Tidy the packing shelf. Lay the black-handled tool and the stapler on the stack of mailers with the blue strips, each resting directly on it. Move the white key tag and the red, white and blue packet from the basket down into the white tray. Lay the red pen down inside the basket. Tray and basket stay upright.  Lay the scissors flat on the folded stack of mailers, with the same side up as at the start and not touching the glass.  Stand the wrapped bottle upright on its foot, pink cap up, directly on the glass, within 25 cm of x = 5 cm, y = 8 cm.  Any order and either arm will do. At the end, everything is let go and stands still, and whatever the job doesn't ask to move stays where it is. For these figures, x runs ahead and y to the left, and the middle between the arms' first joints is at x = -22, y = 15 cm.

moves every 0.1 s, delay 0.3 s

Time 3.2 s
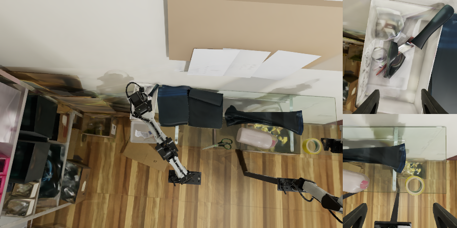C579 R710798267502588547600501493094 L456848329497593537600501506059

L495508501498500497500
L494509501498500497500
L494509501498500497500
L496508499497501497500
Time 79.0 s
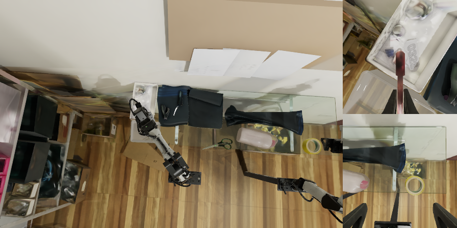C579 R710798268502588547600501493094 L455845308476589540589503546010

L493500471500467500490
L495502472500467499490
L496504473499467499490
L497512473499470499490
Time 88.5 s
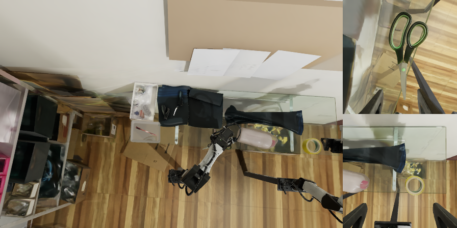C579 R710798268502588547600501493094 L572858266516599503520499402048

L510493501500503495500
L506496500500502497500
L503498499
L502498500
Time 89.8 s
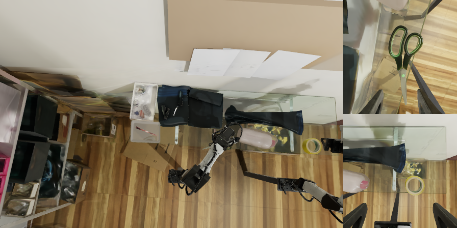C579 R710798268502588547600501493094 L577856267524597502516499401048

L504526497498499498500
L499524495
L497523494
L495520494
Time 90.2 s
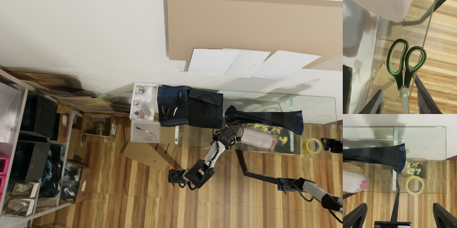C579 R710798268502588547600501493094 L582863268528596501513497401048

L495518493
L494518493
L492518492497498501500
L492518491497498501500
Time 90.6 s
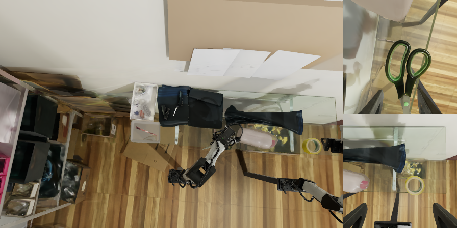C579 R710798268502588547600501493094 L583868268530595501513497401048

L492517491497498501500
L493514492497498501500
L493512493497498502500
L493511493497498502500
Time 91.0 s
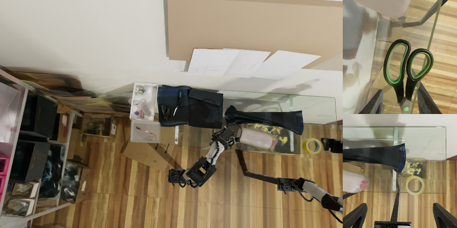C579 R710798268502588547600501493094 L583871268531595501513498401048

L493511493497498502500
L493511493497498502500
L492511492497498502500
L493509493497498502500
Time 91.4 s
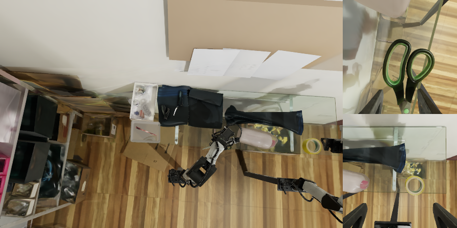C579 R710798268502588547600501493094 L583871268531595502512498401048

L496505496
L499502499
hold
hold
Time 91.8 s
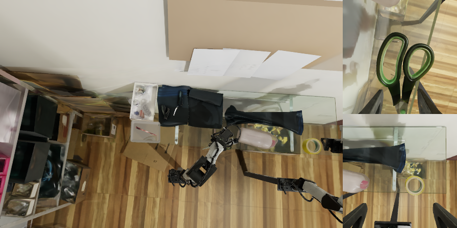C579 R710798268502588547600501493094 L581874266529596500513496401048

hold
hold
hold
L499501501500501500491
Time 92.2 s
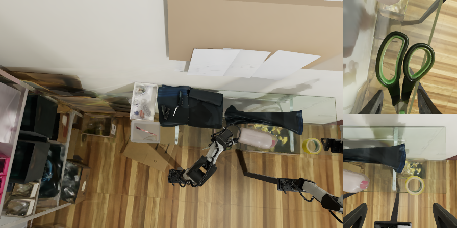C579 R710798268502588547600501493094 L581874266529596500514496401048

L499502501500501500491
L499502501500501500494
hold
L500500501500501500460
L500500500500501500461
L500500501500501500464
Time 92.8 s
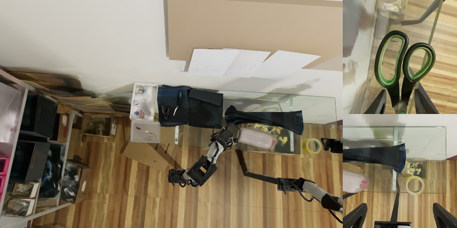C579 R710798268502588547600501493094 L581874266529596500514495401039

L500500501500501500464
L500500501500501500464
L499491501
L499482502
L498463504
L498443507
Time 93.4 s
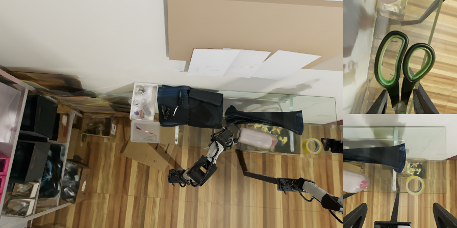C579 R710798268502588547600501493094 L581874266529596499514495401036

L500447507
L499460503
L496478496
L495486495
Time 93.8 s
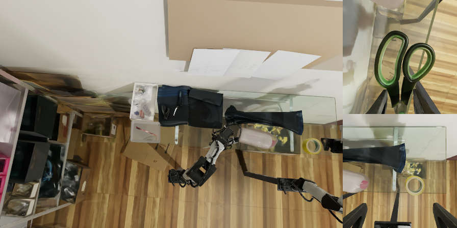C579 R710798268502588547600501493094 L581868267529596499513495401036

L497486499
L499485501
L501485502502499498490
L502487503503499498490
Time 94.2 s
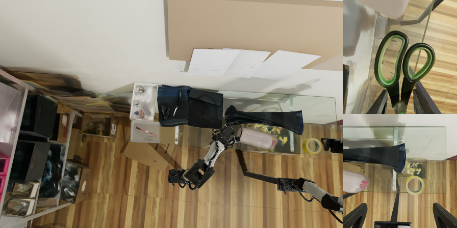C579 R710798268502588547600501493094 L580864267528596498513494401036

L502492503
L501498501
hold
hold
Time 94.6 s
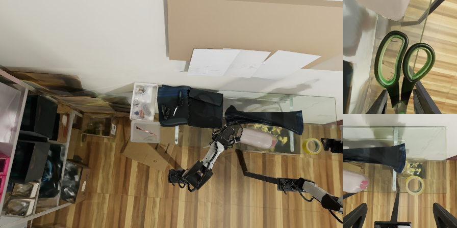C579 R710798268502588547600501493094 L580860267529596499513495401036

L493499513500501500490
L484498526
L478498536500503500490
L482504526498504501490
L484509521496507502490
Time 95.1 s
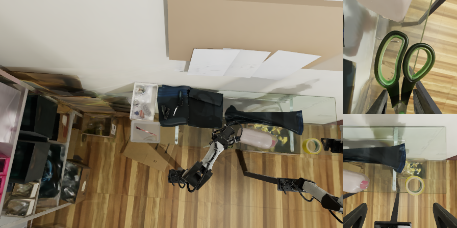C579 R710798268502588547600501493094 L579859269530595501514496401036

L483510521496508502490
L481508529496508502490
L484509522497506502490
L487510522496507501490
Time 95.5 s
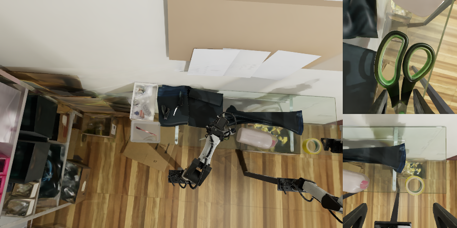C579 R710798268502588547600501493094 L573856281531595503515498401036

L488512523495507501490
L488512532495507501490
L489513524495506501490
L491514522495506501490
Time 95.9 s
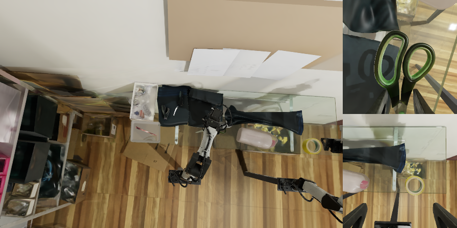C579 R710798268502588547600501493094 L569855292531595503512499401036

L492516522494507501490
L492517528494506501490
L492519522494505501490
L494527508493504501490
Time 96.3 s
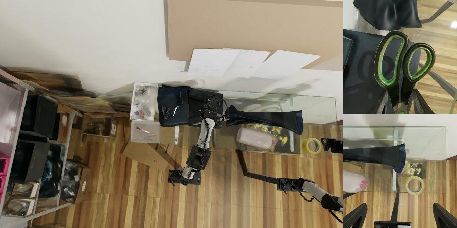C579 R710798268502588547600501493094 L566855304531595503509500400036

L496532498493504501490
L498535496493504501490
L498535497494503501490
L498533499495502500490
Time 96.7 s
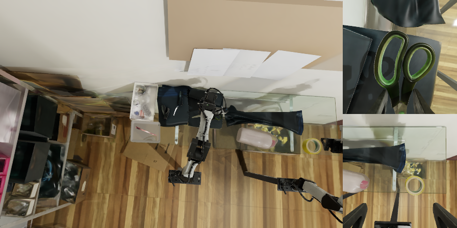C579 R710798268502588547600501493094 L564856313530595503506501400036

L498530500496502500490
L498530500497501500490
L499531500496501500490
L499532499496501500490
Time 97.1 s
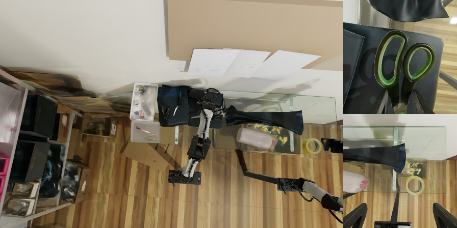C579 R710798268502588547600501493094 L563861313529596499504498400036

L498533497495501500490
L498529497496501500490
L498526495496502500490
L498525494496502500490
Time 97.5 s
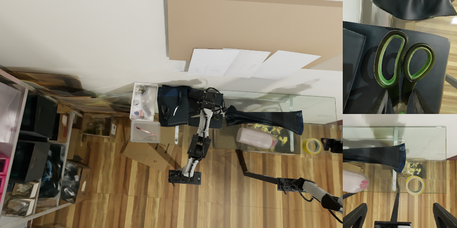C579 R710798268502588547600501493094 L563863315530596500505499400036

L498525493495502500490
L498525493495501500490
L498525493495501500490
L498522493495501500490
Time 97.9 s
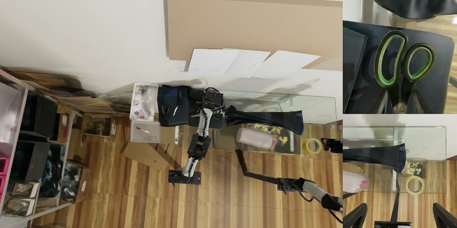C579 R710798268502588547600501493094 L563864316530595501504500400036

L500513496497501500490
L501504500
L501499501
hold
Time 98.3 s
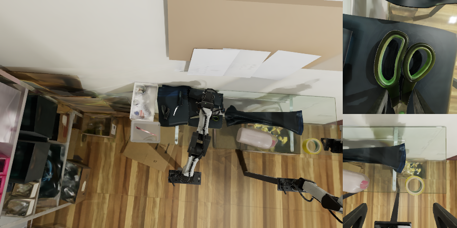C579 R710798268502588547600501493094 L562870314529596496503495400036

hold
hold
L500499499500500500518
L500499499500500500518
